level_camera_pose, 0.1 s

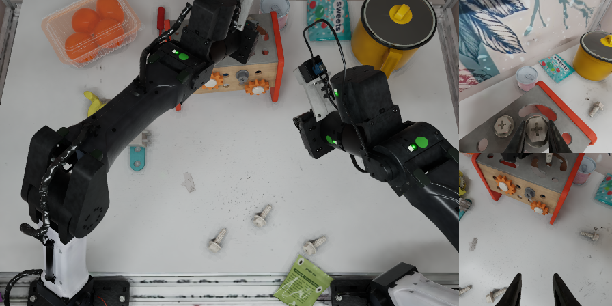R 142 648 291, -34 77 54, 86 2 51, 32. L 43 659 501, 48 50 72, 83 0 -55, 22. Camera 876, 1 94 33, 100 -1 0
R535662323466577554586502551032 L511665375548550572583500445022

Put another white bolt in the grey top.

L511667376547552571582504443000
